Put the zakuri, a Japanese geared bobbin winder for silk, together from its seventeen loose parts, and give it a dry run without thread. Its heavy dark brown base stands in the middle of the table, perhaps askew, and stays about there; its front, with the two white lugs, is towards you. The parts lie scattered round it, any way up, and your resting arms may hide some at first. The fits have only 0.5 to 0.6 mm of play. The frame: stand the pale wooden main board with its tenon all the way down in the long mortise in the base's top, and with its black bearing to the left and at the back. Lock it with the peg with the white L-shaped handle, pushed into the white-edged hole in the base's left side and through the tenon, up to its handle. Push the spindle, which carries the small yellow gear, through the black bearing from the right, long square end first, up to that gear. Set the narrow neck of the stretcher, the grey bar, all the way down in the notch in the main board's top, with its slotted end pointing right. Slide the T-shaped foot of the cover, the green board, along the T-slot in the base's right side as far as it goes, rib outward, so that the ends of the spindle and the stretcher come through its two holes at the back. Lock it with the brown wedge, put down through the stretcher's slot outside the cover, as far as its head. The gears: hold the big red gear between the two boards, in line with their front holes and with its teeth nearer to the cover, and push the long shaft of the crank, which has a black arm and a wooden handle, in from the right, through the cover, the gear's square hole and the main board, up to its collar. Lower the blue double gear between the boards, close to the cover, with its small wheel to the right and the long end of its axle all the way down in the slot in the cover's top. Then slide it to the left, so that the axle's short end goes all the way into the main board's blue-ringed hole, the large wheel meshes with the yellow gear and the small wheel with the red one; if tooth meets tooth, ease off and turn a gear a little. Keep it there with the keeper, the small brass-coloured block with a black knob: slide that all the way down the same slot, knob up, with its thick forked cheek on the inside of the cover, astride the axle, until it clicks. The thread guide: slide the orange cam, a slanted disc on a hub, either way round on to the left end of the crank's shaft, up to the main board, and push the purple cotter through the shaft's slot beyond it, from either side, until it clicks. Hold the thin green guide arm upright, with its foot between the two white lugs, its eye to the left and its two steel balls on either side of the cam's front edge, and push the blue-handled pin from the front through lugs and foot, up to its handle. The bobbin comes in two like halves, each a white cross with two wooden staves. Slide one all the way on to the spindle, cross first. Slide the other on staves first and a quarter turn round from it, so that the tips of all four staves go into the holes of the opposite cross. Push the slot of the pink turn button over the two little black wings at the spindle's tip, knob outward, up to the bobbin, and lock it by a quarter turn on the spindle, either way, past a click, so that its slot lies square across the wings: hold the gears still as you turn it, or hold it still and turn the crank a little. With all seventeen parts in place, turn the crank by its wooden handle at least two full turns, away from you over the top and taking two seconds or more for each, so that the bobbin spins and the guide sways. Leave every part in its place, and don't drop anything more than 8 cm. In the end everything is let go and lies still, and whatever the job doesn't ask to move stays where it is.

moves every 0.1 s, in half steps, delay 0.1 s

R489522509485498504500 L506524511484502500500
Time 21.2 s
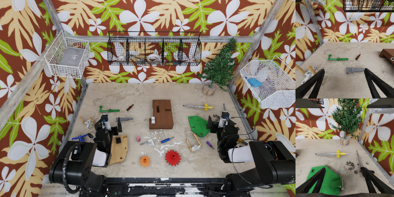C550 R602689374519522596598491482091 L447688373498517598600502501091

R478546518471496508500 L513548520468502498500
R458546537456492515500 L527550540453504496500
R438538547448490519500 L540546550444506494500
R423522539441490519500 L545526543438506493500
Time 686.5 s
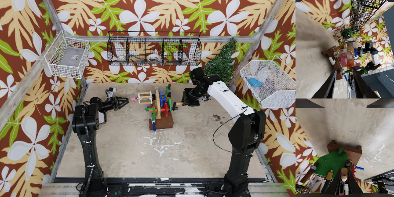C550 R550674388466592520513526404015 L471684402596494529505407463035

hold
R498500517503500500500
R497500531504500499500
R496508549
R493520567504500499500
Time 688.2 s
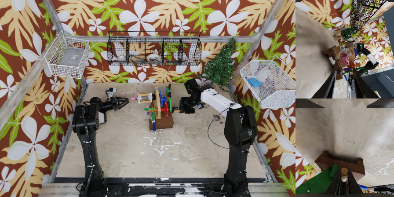C550 R550696389468593516514522403015 L471684402596494529505407463035

R499506444498498504500
R501496440498500504500
R500482446498500504500
R498472450498500504500
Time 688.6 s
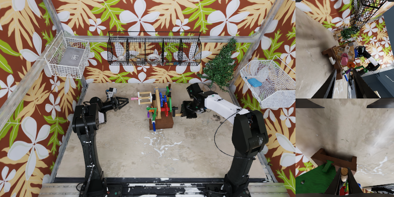C550 R551695382466592520514526404015 L471684402596494529505407463035

R497460461498500501500
R496452470498500504500
R495442484500500503500
R495432497501500504500
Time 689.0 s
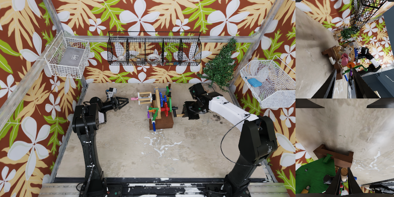C550 R551688378466591523514529405015 L471684402596494529505407463035

R493428513503500503500
R491426528
R491434543504502502500
R492450550
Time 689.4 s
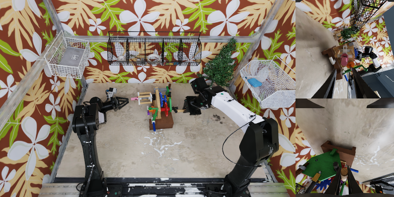C550 R551677380466590526513532406015 L471684402596494529505407463035

R490472549
R489476560
R486486573501498504500
R487500580
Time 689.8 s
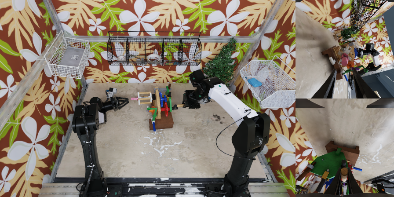C550 R550674386469592522514527405015 L471684402596494529505407463035

R487518577504498505500
R489536573504498505500
R490554564501498504500
R491570556498498504500
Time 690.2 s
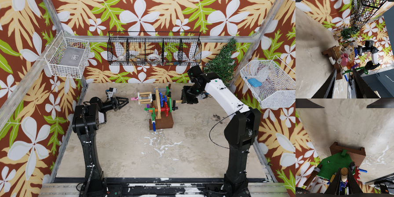C550 R550675393469593521514527405015 L471684402596494529505407463035

R491586540495498504500
R492600525491498502500
R494608502488498502500
R495612484486496501500
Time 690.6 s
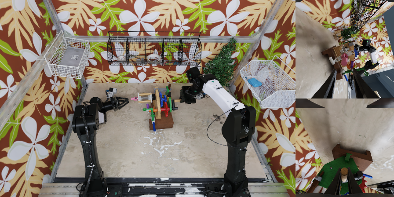C550 R549681398468592524513529405015 L471684402596494529505407463035

R497608461483496501500
R498592440481496502500
R499562429484496503500
R500532439495498504500
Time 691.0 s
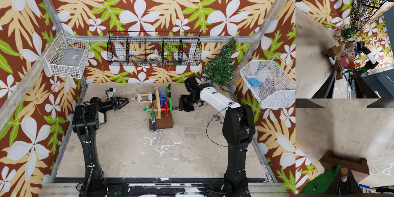C550 R550696392468593517514522403015 L471684402596494529505407463035

R497516446
R499510442498498504500
R501496440498498504500
R499486442
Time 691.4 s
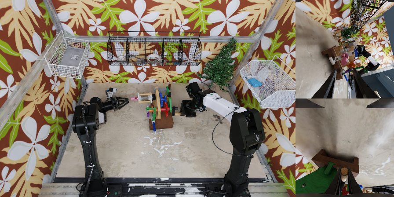C550 R551696384467592519514525404015 L471684402596494529505407463035

R498472450498500504500
R496462457498500504500
R495452468498500504500
R495442478500500503500
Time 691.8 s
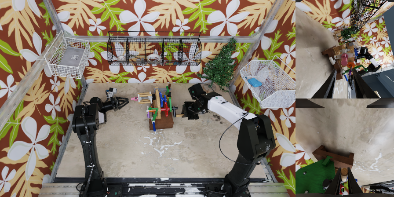C550 R551690378466591522514528405015 L471684402596494529505407463035

R493436495501500504500
R492428509503500503500
R491428528
R491432540504500502500
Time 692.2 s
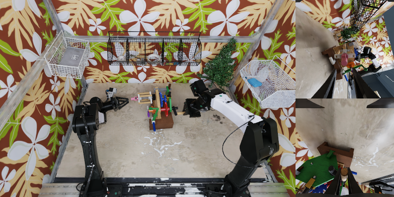C550 R551681378466591524513530406015 L471684402596494529505407463035

R490454549
R491472546494498502500
R488478556
R488482571501498504500
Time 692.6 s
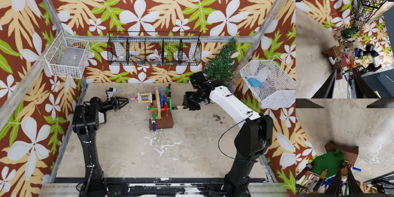C550 R551674384468592523514528405015 L471684402596494529505407463035

R487498577
R487514580504498505500
R489534573503498503500
R491550569501498504500
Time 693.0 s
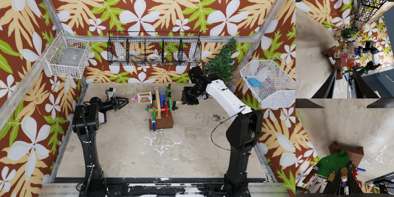C550 R550674391469593521514526405015 L471684402596494529505407463035

R491568556498498504500
R492584545495498504500
R494594525493498503500
R495604507490498503500
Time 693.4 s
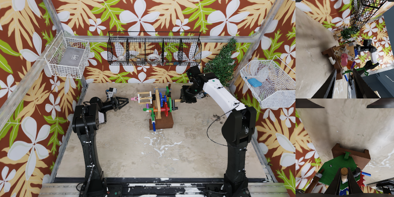C550 R549678397468592523513528405015 L471684402596494529505407463035

R494602489490496503500
R496592473490496503500
R495568465493496503500
R495536471498496504500
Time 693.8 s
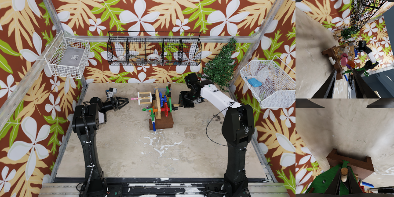C550 R550692396468592521513526404015 L471684402596494529505407463035

R492506491504498505500
R491498505505498506500
R492498506504498505500
R493500503
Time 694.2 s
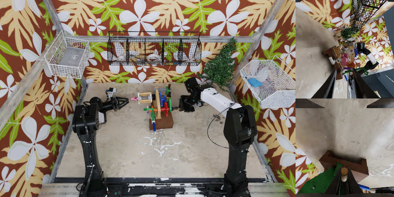C550 R550695393468593519514525404015 L471684402596494529505407463035

R493500503
R493500503
R493500503
R493500501
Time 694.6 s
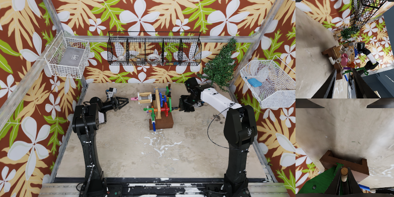C550 R550695394468593520514526404015 L471684402596494529505407463035

R493500501
R494500502
R496500501
hold
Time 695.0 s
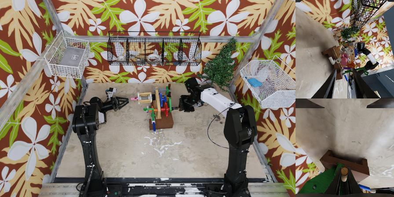C550 R550695394468592520514526404015 L471684402596494529505407463035

R496500501
hold
R497500500500500503519
R497500500498500501519
R500502500498500501512
hold
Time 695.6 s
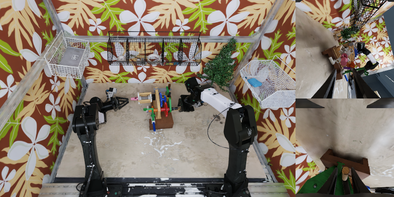C550 R549694394466592521515527405033 L471684402596494529505407463035

R504504499
R502502499
R502502499
R503504500
R503502500
hold
R509484492497502497500
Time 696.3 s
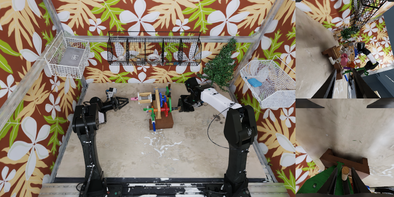C550 R549694394466592520515527405033 L471684402596494529505407463035

R517466486
R525444483497504497500
R533426481
R530406489513492494500
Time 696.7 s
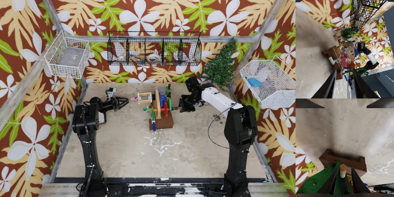C550 R550692392467593518515524404033 L471684402596494529505407463035

R522402492525480493500
R502416490549452484500
R487430490566430477500
R477446488580416466500
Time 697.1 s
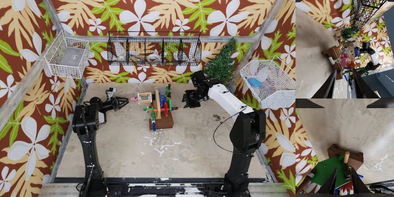C550 R553679390467591526525535410033 L471684402596494529505407463035

R464452493590408461500
R458452495599406457500
R460448499606408453500
R464440493611414449500
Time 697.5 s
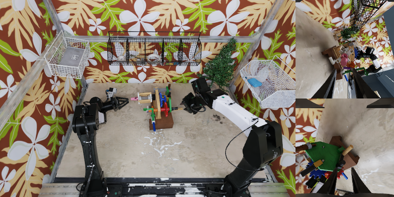C550 R549675383466584543565554447033 L471684402596494529505407463035

R462432492615418448500
R468428482620424445500
R471426474623430442500
R478430466618440446500
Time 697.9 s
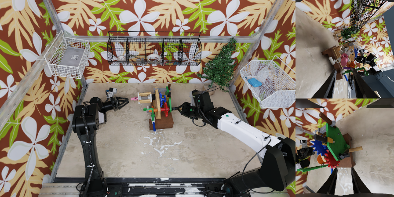C550 R545673375461567563589546505033 L471684402596494529505407463035

R483430463614448450500
R489438470594462460500
R493448475576474470500
R494452492553486483500
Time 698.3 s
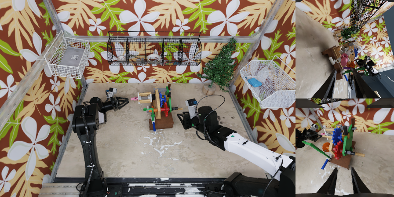C550 R543670366455547576589513544033 L471684402596494529505407463035

R496460501535494492500
R497466505524498498500
R497474503517498502500
R496478501514498502500
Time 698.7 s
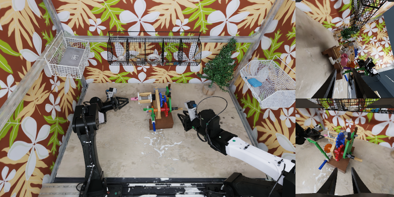C550 R543668366454539580587501549033 L471684402596494529505407463035

R497482500513498503500
R497484500510500502500
R498488501507500502500
R498492501
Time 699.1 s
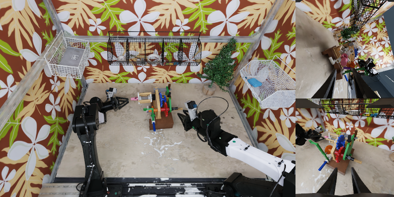C550 R543666366454535581587499550033 L471684402596494529505407463035

hold
hold
hold
hold
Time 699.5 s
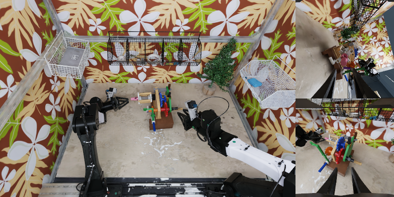C550 R543665366453533582587499550033 L471684402596494529505407463035

hold
hold
hold
hold
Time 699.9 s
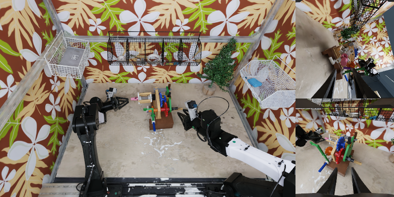C550 R543665366453533582587499550033 L471684402596494529505407463035

hold
hold
hold
hold
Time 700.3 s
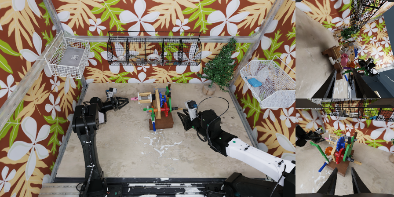C550 R543665366453533582587499550033 L471684402596494529505407463035

hold
hold
hold
hold
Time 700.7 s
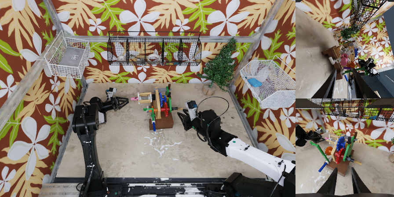C550 R543665366453533582587499550033 L471684402596494529505407463035

done
